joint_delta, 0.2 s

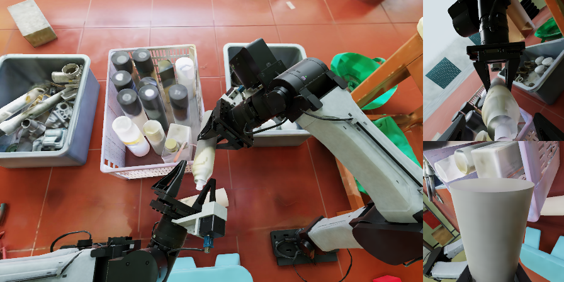R joints 34 95 101 -75 -39 58, 234 -22 276, -13 68 -72, -34 -71 -61, 34. L joints -90 67 34 37 -64 45, 151 4 294, 89 -45 3, -32 -68 -66, 80. Camera 45 -1 717, 39 -6 -92, -6 -100 4

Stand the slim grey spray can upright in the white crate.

R500495500503498499466 L536521523499551490499
